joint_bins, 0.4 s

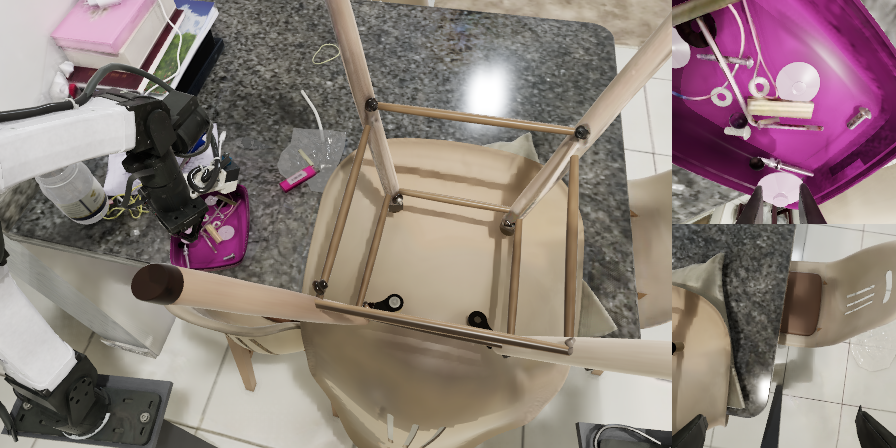R joints -12 77 99 -84 -7 -11, 276 -438 315, 50 2 -87, 2 -100 -1, 92. L joints -16 102 69 -62 1 24, 281 317 57, -7 2 -100, -65 -76 3, 20. Camera -93 -4 707, 53 10 -84, 11 -99 -5

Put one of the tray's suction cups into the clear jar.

128 128 128 128 128 128 255 128 128 128 129 127 128 46
